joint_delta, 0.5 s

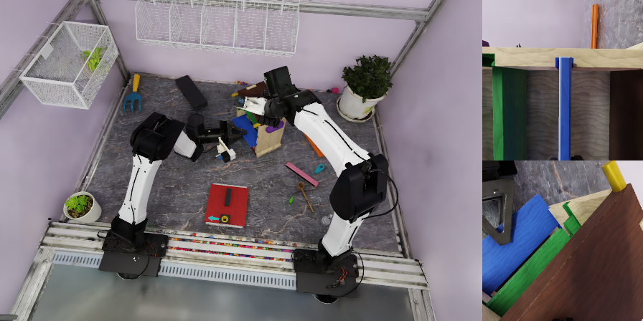R joints 31 103 97 -44 0 -60, 422 -59 224, 56 31 -77, 83 -11 55, 0. L joints -19 139 65 72 59 92, 430 -1 74, 20 -98 0, 0 1 -100, 6. Camera -160 -30 888, 50 3 -87, 10 -100 2

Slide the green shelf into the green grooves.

L486516541479483498498
